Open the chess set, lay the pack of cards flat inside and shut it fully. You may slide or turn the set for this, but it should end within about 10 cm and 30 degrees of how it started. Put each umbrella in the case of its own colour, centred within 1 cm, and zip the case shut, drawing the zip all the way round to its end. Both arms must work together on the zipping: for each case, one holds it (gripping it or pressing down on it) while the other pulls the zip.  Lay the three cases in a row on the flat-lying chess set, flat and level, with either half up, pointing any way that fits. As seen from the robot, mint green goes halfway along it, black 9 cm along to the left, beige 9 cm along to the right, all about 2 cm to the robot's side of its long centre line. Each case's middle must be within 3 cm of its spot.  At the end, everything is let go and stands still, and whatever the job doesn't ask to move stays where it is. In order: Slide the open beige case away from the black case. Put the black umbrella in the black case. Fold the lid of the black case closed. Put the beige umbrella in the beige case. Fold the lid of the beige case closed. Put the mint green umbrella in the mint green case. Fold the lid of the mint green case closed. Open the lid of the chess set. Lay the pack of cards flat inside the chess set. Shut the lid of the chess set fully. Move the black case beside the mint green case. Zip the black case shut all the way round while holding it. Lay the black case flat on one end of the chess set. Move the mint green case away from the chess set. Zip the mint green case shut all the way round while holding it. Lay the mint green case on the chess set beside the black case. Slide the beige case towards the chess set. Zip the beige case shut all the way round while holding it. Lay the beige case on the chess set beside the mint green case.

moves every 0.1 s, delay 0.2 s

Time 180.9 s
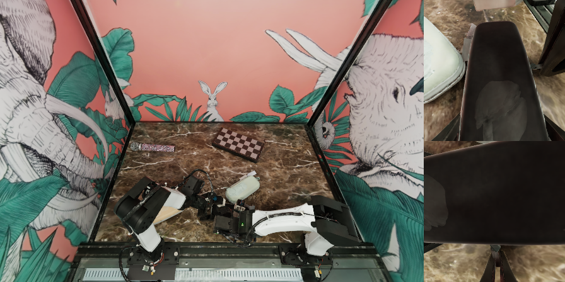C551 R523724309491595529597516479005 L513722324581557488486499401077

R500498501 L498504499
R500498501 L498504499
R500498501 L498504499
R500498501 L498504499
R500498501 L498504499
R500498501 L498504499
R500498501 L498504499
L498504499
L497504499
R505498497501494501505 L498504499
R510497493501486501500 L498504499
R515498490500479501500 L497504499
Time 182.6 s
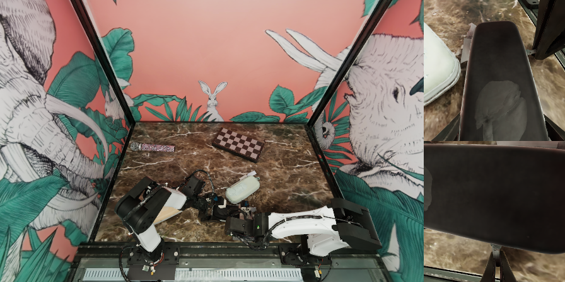C551 R531723306483595527599517504005 L514722323581556485484497401077

R514501494498474500500 L495505504503499503490
R510501495498471500500 L495505504503499503490
R507502496498469500500 L495505504503499503490
R505502497498468500500 L495505504503499503490
R504502498498468501500 L495505504503499503490
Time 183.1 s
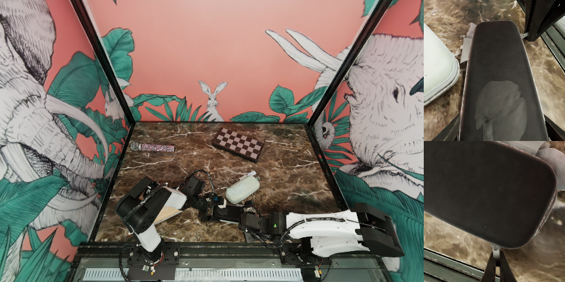C551 R540722305478595521594515530005 L514722323582556485484496401077

R504502498498467501500 L495505504503499503490
R505502499498467501500 L495505503503499503490
R505502499497467502500 L495505503503500503490
R505502501497468502500 L496505502503500502490
R504501501497468502500 L496505502503500502490
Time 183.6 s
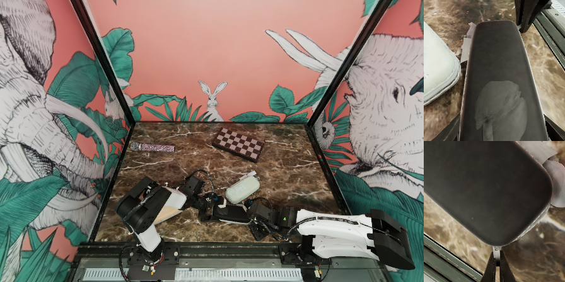C551 R545723307474596513580514558004 L514722323581556485485497401077

R503501502497468503500 L496505502502499502490
R502501502496468503500 L496505502502499503490
R503501503496468503500 L496505502502499503490
R502500504495468502500 L496505501502499503490
R502500506495468501500 L495505501501499503490
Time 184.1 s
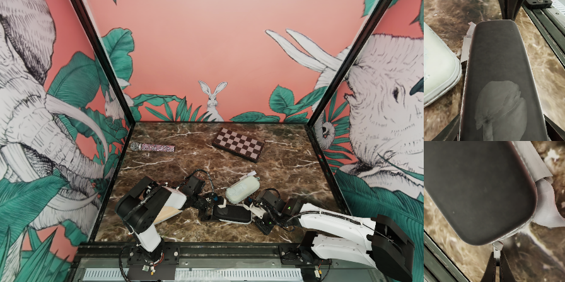C551 R549723312470595506559514579004 L514722323581556486484498401077

R502499508495469501500 L495505501
R501500510495477501500 L495505501
R500500511495484501500 L495505501
R497500512494482501500 L495505500
R496500513494478501500 L495505499
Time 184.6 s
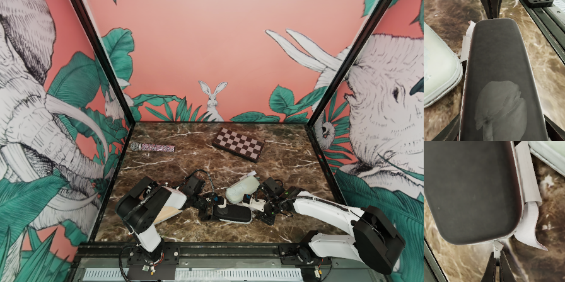C551 R551722320470595497534514593004 L514722324581557487484499401077

R493500514494474501500 L495505498
R491500514495472502500 L495505497
R488500513496470502500 L495504496
R485500513496470503500 L495504496
R487500508497478504500 L495504495497500502490
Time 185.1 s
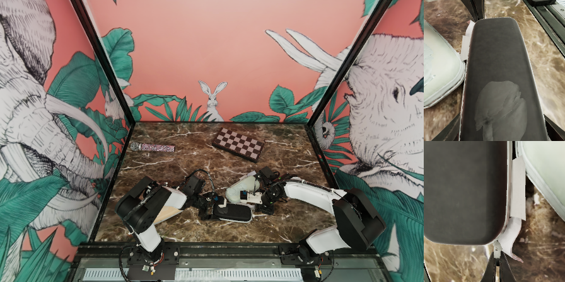C551 R551723326476596487509516598004 L514722325581557488485501401077

R485500507497481504500 L495504495497500502490
R484500506497484505500 L495504495497500502490
R482500508496484505500 L495504495496499502490
R483500506496488505500 L496504494496499502490
R483500504496492505500 L496504494496500502490
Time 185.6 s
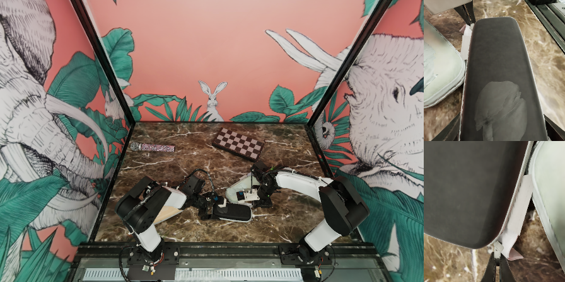C551 R549722329481596481486516598004 L514722325581557489485502401077

R482501504496496505500 L496504493496500502490
R480501505496498505500 L496504493496500502490
R479501506497498506500 L496504492496500502490
R479501506497499506500 L496504493496500502490
R480501505497499507500 L495504493496500502490
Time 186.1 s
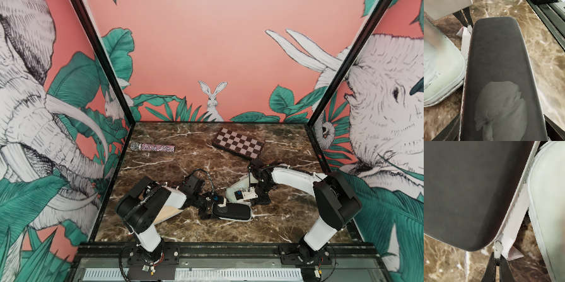C551 R548722331484596479481518596004 L514722326581557490486503401077

R480501505497499507500 L495504493496500502490
R480501504498499507500 L496504492495500502490
R480501504498499507500 L496504492495500502490
R480501504498499507500 L496504492495500502490
R480501504498499507500 L496504492496500502490
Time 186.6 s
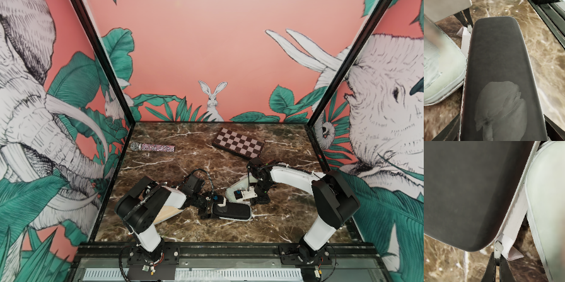C551 R548722331485596478480518596004 L513722326581557490486503401077

R480501504498499508500 L496504492495500502490
R480501504498500508500 L496504492495500502490
R480501504498500508500 L496504492495500502490
R480501504498500508500 L496504492495500502490
R480501504498500508500 L496504492495500502490
R480501504498500508500 L496504492495500502490
R481501503497499507500 L496504492495500502490
R482501502498499508500 L496504492496500502490
R482500502499499508500 L496504492496500502490
R483500502500500509500 L497504491495501501490
R483500502500500509500 L497504491495501501490
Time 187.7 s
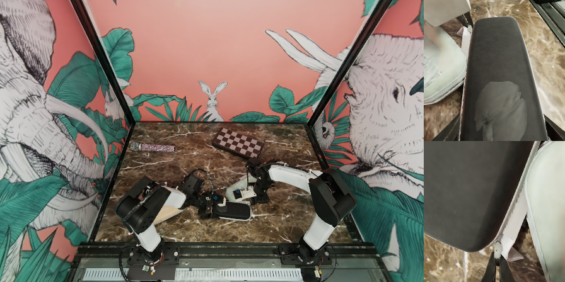C551 R548723331486596476481521596004 L513722326581558490486503401077

R489499501500500509514 L497504491495501501490
R495499500500500509513 L497504491495501501490
R497499498499500507520 L497504491495501501490
R499499493497499506512 L497504491495500501490
R499499490496499504506 L497504491495500501490
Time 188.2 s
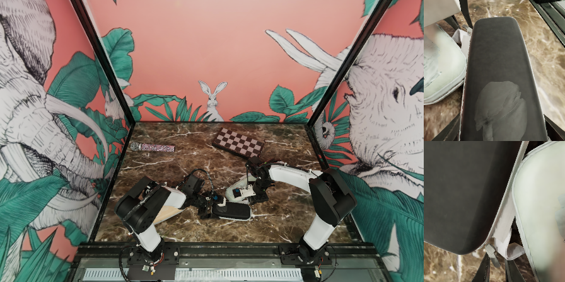C551 R546723334482596480480517597022 L513722326581558490486503401077

R501499488495499503500 L497504491495500501490
R501499487495499503500 L497504491495500501490
R501499487495499503500 L497504491495500501490
R502488488495499503500 L497504491495500501490
R503478489495499503500 L497504491495500501490
R508463490495499503500 L497504491495500501490
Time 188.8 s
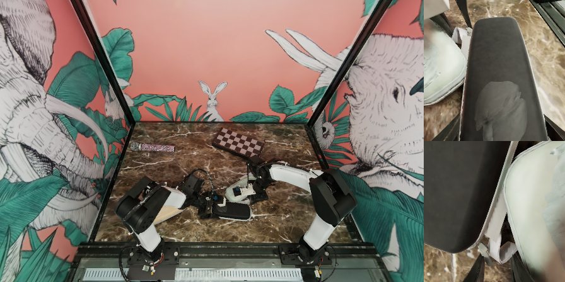C551 R546723335481596481480515597028 L513722326581558491486503401077

R512452490495499502500 L497504491495500501490
R526454486494499501528 L497504491495500501490
R538461481492499499528 L497504491495500501490
R549472476490498498540 L497504491495500501490
R552477476490497498529 L497504491495500501490
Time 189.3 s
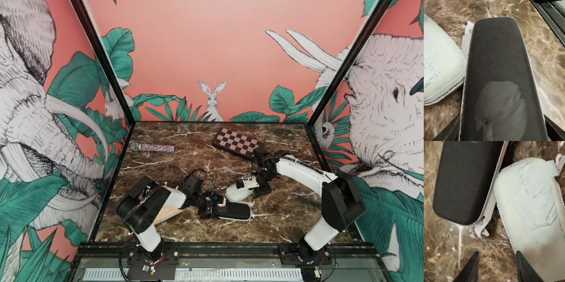C551 R549707339476596485480510598055 L513722326581558491486503401077

R542483476491496499525 L497494491495501501490
R531486477492496499511 L497484491495500500490
R518491478492495499505 L497462491495500499490
R510494480493496499500 L499442492495501495490
R507497481493497499500 L505423496496502491490
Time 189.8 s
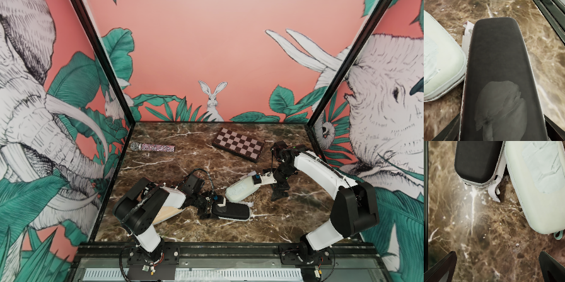C551 R563701338477596483481513597092 L511722325578562491488500401077

R507498482493498499500 L512408502498503485490
R506498483494499499500 L515405514500500485490
R506498484494499499500 L514408521500497486490
R506498484494499499500 L514419539500490489490
R506498484494499499500 L514428555501485491490
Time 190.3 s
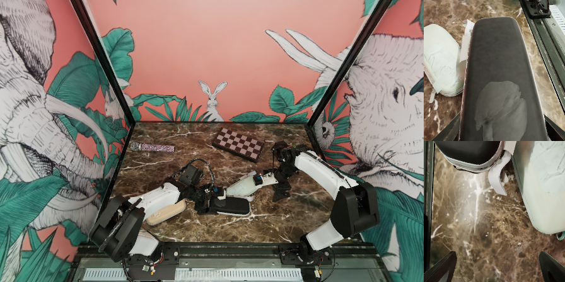C551 R563701337477596481479514597092 L510701328576565492492498400077

R506498484494499499500 L514443571502479493490
R506498484494499499500 L515457581503476493490
R506498484494499499500 L514465585505474492490
R506498485494500499500 L515464590508472490490
R504499488496500499500 L516457597512471488490
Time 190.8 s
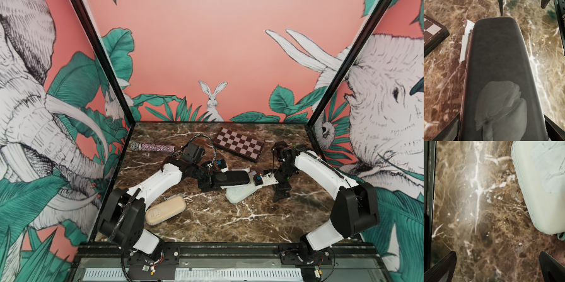C551 R564700336478595479478516596092 L510693356567573513525495403077

R503500492497500500500 L517451602515470485490
R501501494 L516448605517469483490
R501502494 L515447605518469482490
R501502495 L514454603519469480490
R501502495 L513460600521470479490
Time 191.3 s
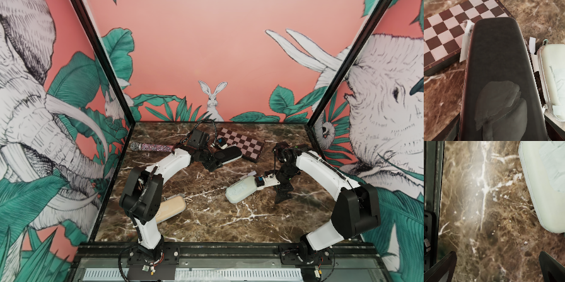C551 R565700334478595478478517596092 L509696385554575537558499419077

R501502495 L512464587521475479490
R501502495 L513463576521479480490
R501502495 L515452559521486481490
R500502495 L517441549522492481490
R500502495 L519432539523497481490
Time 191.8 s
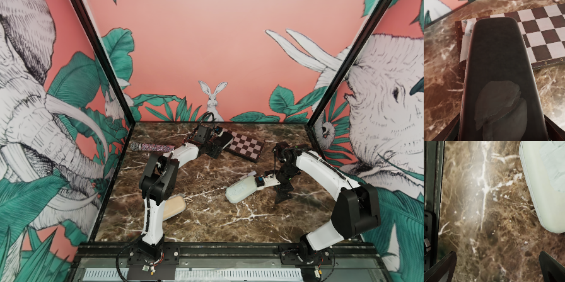C551 R565700334478595478478517596092 L507709408538574556582501442077

R499501497 L520430534522500482490
R499500498 L520432530521501483490
L520435527520502484490
L520436526520503484490
L520437526519503484490
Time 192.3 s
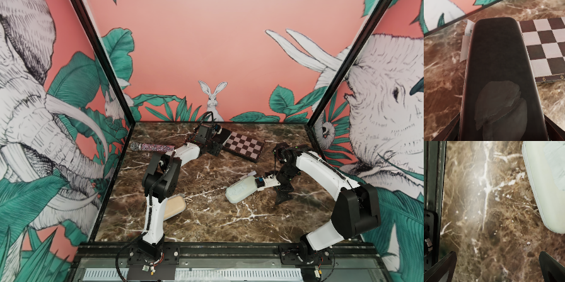C551 R565700333478595477478518596092 L507708411536571560585502447077

L520437525519503484490
L520437525519503484490
L520437525519503484490
L520437525519503484490
L520437525519503485490
L520437525519503485490
L519440524519504485490
L518445521517504486490
L517448519516504487490
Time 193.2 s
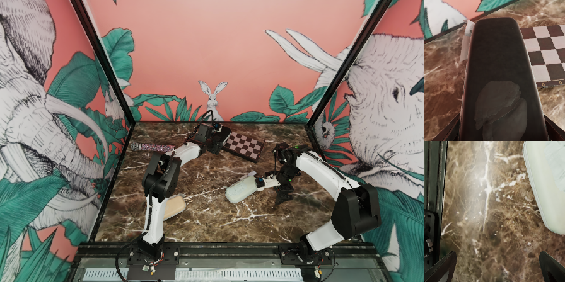C551 R565700333478595477478519596092 L507705413537569562585501448077

L517448518516504487490
L517448518516504487490
L517448518516504487490
L517448518516504487490
L517448518516504487490
L516450518516503488490
L514455516515503490490
L510462512512502492490
